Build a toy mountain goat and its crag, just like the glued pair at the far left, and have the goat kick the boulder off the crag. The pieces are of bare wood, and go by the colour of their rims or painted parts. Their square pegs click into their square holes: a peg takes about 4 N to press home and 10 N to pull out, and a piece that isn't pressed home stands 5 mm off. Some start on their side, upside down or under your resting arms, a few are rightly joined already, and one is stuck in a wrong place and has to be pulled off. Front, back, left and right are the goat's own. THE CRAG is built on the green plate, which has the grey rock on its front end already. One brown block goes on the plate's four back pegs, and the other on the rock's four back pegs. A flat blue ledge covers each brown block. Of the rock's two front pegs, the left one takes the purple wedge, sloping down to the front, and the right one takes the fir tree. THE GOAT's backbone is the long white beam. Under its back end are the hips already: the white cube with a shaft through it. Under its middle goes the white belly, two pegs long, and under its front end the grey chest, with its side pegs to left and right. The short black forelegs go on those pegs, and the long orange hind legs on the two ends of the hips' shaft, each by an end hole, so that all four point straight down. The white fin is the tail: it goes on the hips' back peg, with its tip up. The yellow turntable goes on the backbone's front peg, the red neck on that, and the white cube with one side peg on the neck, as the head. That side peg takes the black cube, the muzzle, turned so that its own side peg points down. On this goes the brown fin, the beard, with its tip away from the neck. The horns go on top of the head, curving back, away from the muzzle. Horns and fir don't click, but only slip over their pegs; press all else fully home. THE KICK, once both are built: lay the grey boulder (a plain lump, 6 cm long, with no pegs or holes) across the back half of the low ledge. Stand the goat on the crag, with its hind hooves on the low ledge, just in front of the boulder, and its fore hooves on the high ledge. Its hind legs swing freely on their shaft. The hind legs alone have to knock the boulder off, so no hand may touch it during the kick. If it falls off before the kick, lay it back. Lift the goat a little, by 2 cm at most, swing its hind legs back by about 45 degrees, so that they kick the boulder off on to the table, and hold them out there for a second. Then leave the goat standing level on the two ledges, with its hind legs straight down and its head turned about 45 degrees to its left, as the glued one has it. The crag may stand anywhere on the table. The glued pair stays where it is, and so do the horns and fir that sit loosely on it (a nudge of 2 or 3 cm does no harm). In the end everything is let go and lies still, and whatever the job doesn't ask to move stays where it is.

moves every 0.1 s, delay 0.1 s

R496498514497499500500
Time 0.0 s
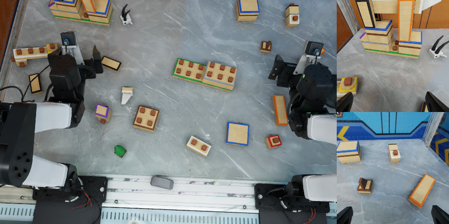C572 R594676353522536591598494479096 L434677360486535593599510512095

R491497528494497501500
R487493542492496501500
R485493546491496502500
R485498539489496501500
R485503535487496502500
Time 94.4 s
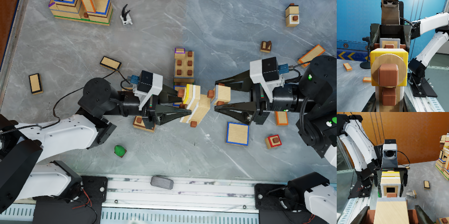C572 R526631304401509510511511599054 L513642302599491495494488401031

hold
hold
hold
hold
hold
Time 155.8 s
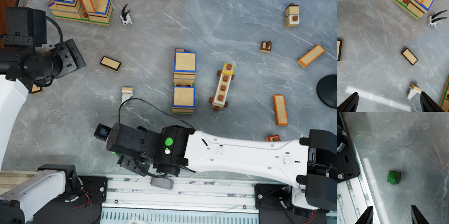C572 R474676283455587518537500593046 L436654335499587549591481536081

R494497504 L501501504
R497498503 L501502503
L500502501
L500503500
L500502500
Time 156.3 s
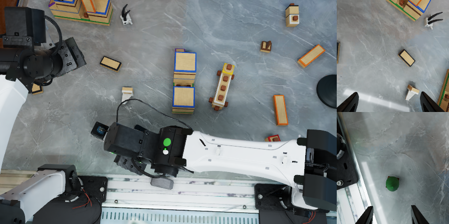C572 R473675284453586521538499592046 L436654336501586550592479534081

hold
hold
hold
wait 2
R496508502499501499500
R492513505499502499500
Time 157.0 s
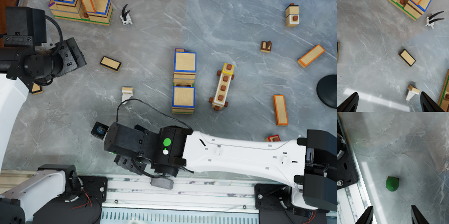C572 R473676284453586521538499592046 L436655337501587550592479535081

R490515506499503499500
R490514505
R491510504
R491507504
R493504504
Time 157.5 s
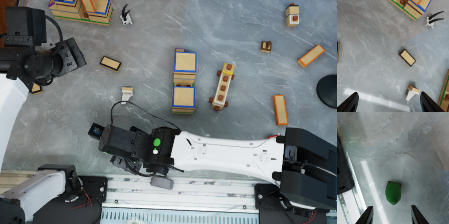C572 R469682285455587520540499592046 L436655337501587550592479535081

R494504504
R494504504
R494505504
R494507504
R495504504
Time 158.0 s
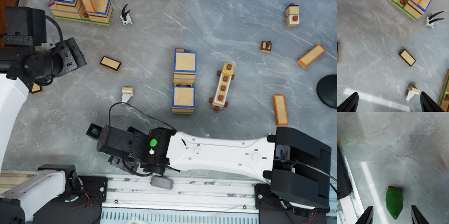C572 R468685285455587520540499592046 L436655336501587550592479535081

R497502504
R498499504
R498498504
R499499503
R499499503
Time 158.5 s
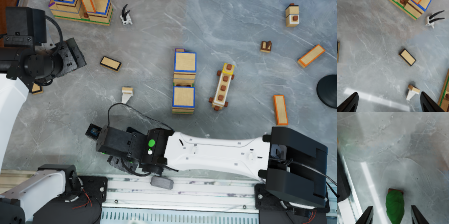C572 R467685286454587520540499592046 L436655336501587550592479535081

R500499503
R500500503
R500500503
R500500502
hold
hold
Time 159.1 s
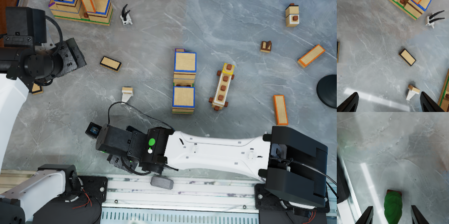C572 R467685286454586521540499591046 L436655336501587550592479535081

hold
R500500500500500500460
R500500500500500500460
R500500500500500500476
R500500500500500500481
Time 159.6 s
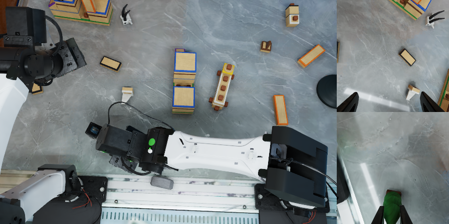C572 R467685286454586521540499591019 L436655336501587550592479535081

R500500500500500500481
R500500500500500500481
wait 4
R500492500
R500483500
R502472510500503500490
R506464518500506499490
R511465529500509498490
R516468536500512498490
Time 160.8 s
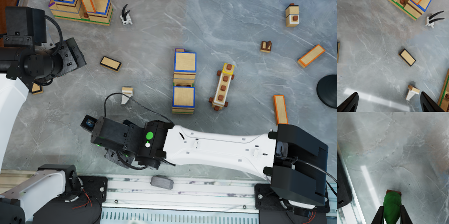C572 R465677292454585524545499590019 L436655336501587550592479535081

R519473537499513498490
R517481524499509497490
R517480523499509498490
R518479524499509498490
R520477531499511498490
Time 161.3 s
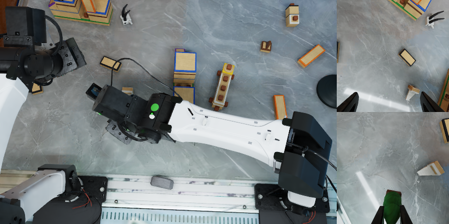C572 R469669305458586529557499582019 L436655336501587550592479535081

R517481525499509499490
R519482524499510498490
R521484522499510497490
R524480528499512498490
R520485523499509498490
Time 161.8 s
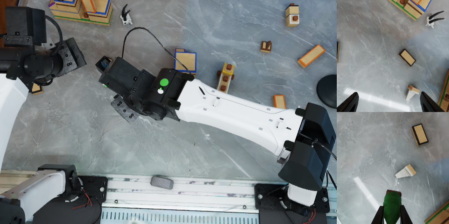C572 R474661317461585536568500573019 L436655336501587550592479535081

R523488523498510497490
R525489522498510497490
R527486527498512497490
R523492520498509497490
R524495521498510497490
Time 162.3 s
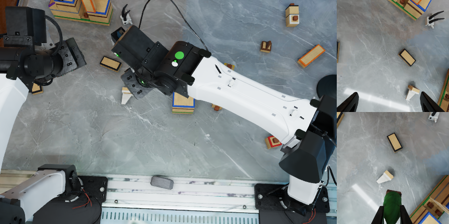C572 R482654330466585541578501563019 L436655336501587550592479535081

R527500521498510497490
R531499527498513497490
R525498521499510498490
R525498521499511498490
R526501521498511498490
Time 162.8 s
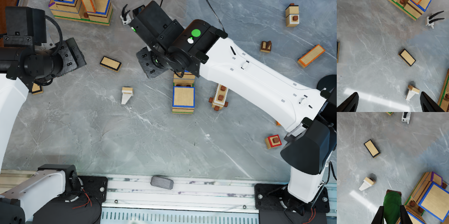C572 R491653339473585545586501551019 L436655336501587550592479535081

R531502527498513499490
R526502521499510498490
R528503520499511498490
R528504519499511498490
R533504523498513499490
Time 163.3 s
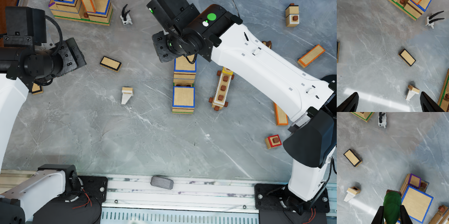C572 R501652349479585548592501538019 L436655336501587550592479535081

R529504519498510498490
R530505518499511498490
R529506517499511498490
R534506519499512499490
R529506516499510499490
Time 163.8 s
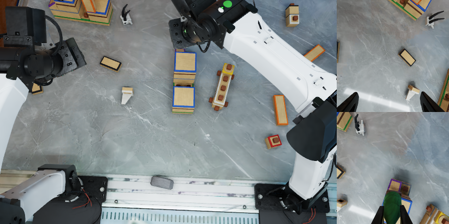C572 R513653359486585551597502523019 L436655336501587550592479535081

R524515511498509499490
R516522505498507498490
R514527503498506498490
R514524504499506499490
R511515504500504499490
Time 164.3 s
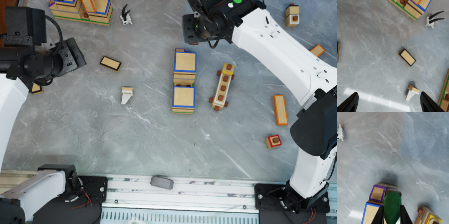C572 R520659363492586550599501514019 L436655336501587550592479535081

R505512501
R501510498
R500514496
R500514494
R499512495
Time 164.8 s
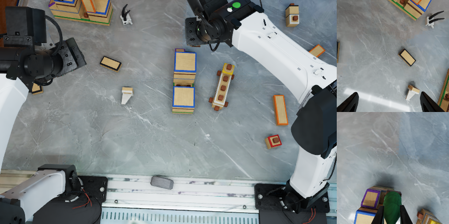C572 R521663364493586551599501511019 L436655336501587550592479535081

R498511494
R498511494
R499509494
R500507494
R500505494
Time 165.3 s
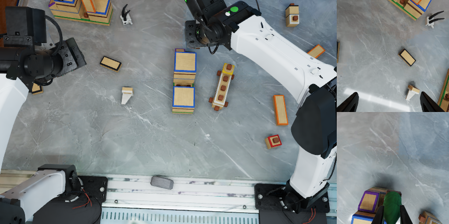C572 R521665364493586551599502511019 L436655336501587550592479535081

R500505494
R501504494
R501504494
R500503494
R499500495
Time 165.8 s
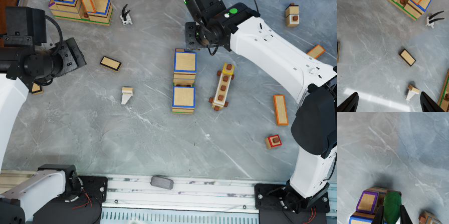C572 R522667363494586550599500511019 L436655336501587550592479535081

R499498497
R501497499
R501496500
R501496500
R501496500
R501496500
R501496500
R501496500
R500497499
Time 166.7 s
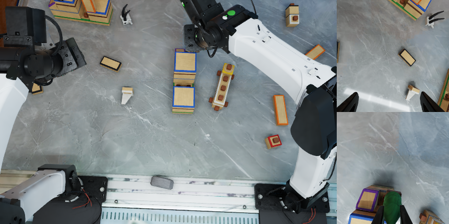C572 R521667363494586550599500511019 L436655336501587550592479535081

R500498499
hold
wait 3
R497503498
R495505496499499500490
R495504496
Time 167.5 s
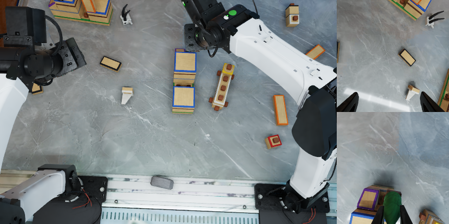C572 R521666362494586551599500511019 L436655336501587550592479535081

R493505496
R492505496
R492506496500499501490
R494508496
R494509498
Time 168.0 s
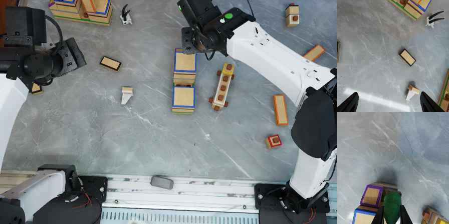C572 R519669360494587549599500512019 L436655336501587550592479535081

R495505500
R495500502
R495499503
R496498502
R496499502
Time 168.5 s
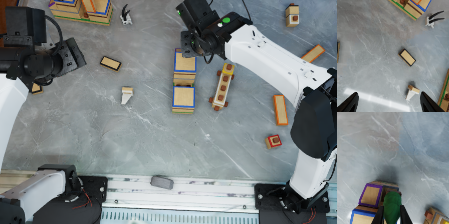C572 R519670360494587549599500512019 L436655336501587550592479535081

R496499502
R497499501
R498500501
hold
hold
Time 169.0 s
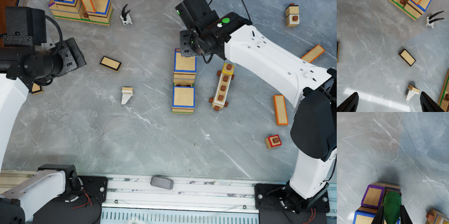C572 R518670360493586550599501512019 L436655336501587550592479535081

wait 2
R499500499
hold
R499501499
R500502499
R500503500
R500505499
R500506499499500499490
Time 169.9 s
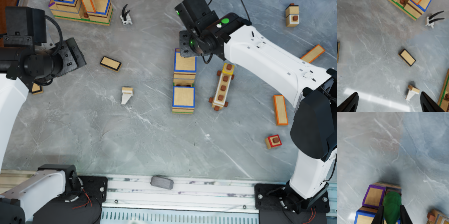C572 R518670360492586551599501512019 L436655336501587550592479535081

R500507499
R500505499
R500505500
R501505500
R500505500
R501505500
R501505500
R501505500
R500505500
R500504500
R500504500
R500504500
R500504500
R500503500
R500502500
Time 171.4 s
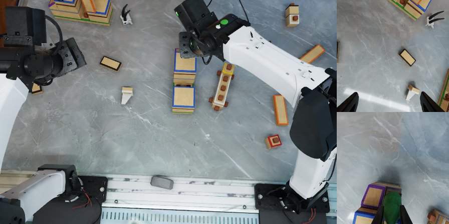C572 R518671360493586550599501512019 L436655336501587550592479535081

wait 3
R500503500
R500505500
R500506500
R500506500
R500504500
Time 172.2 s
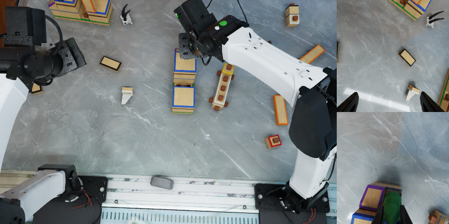C572 R518673360493586550599501512019 L436655336501587550592479535081

R500502500
hold
hold
R500501500501499500514
R500501500501499500511
R500501500500499500509
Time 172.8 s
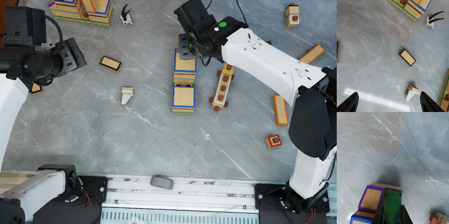C572 R518674360493586550599501512030 L436655336501587550592479535081

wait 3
R501490494
R502482490
R504468481
R507454473
R519453470498500499500
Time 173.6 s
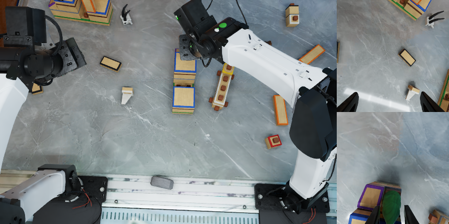C572 R519671357494587549599499513030 L436655336501587550592479535081

R530457474
R540466478498501499500
R535480483
R536490483496500498500
R536495479496499498500
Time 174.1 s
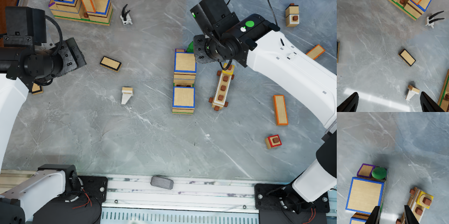C572 R528660349495587548599498513030 L436655336501587550592479535081

R542495474495498498500
R532490481497498500500
R530489481498498501523
R530493478498497501523
R537498472496498500512
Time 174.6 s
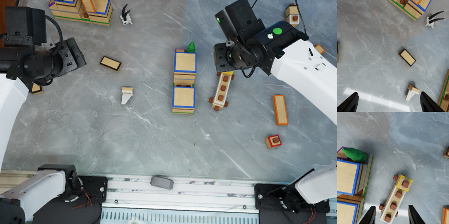C572 R541660341498590543599496515052 L436655336501587550592479535081

R528495479498498500500
R526495478498498501500
R527500474497497501500
R534504468496498500500
R525500475497498500500
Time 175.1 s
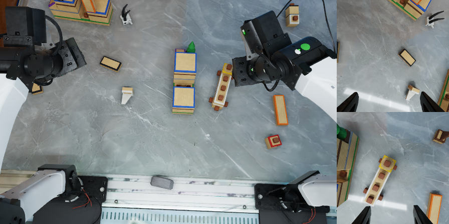C572 R554661331499592539599495516052 L436655336501587550592479535081

R522501475497497501500
R523505472497497501500
R530510465495498501500
R522505473497498501500
R518505473497497501500
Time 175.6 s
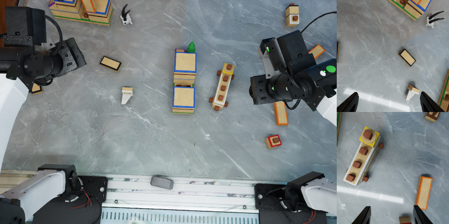C572 R564664320499593536598494517052 L436655336501587550592479535081

R518510471497497501500
R523515464495497501500
R518510471496498501500
R515511472497498502500
R514515469496497502500
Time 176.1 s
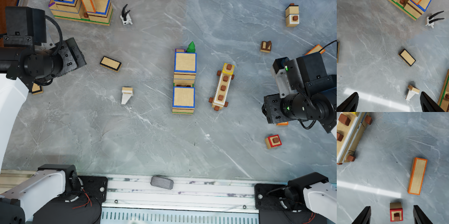C572 R571668310499594533598494520052 L436655336501587550592479535081

R518521463495497502500
R512514472496498502500
R509514474497497502500
R506514477497497503500
R507516475497498503500
